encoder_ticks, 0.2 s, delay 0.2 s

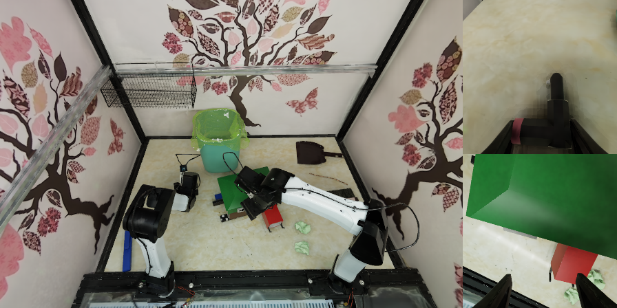R joints 55 98 89 -70 8 21, 224 -26 170, 23 8 -97, 54 -84 6, 68. L joints -12 106 41 23 -25 -13, 421 289 20, 73 29 -61, 26 -96 -14, 56. Camera -124 62 889, 64 0 -76, -2 -100 -1
2677,3159,3066,1255,2144,2290,68,1911,3259,2509,2306,1764,1901,56

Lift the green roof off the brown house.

2713,3187,3075,1306,2208,2467,68,1911,3259,2509,2306,1764,1901,15
